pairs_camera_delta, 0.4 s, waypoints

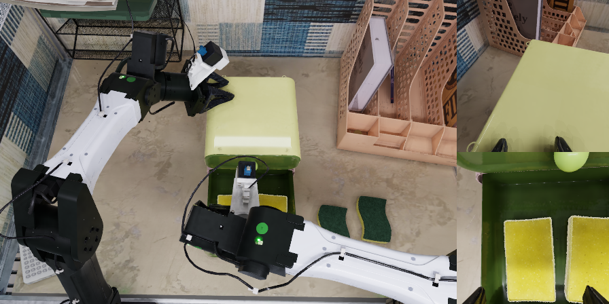R 22 126 679, -4 -8 100, 100 6 5, 78. L -7 -135 750, 87 -4 49, 28 86 -43, 35. Camera 858, -1 -43 -90

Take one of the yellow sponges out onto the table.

R: position x=-10 y=-11 z=+16 rotation rx=-3.4 ry=-0.7 rz=-1.8 | L: position x=-5 y=+15 z=+25 rotation rx=-5.1 ry=-3.4 rz=-0.2 grip=+1
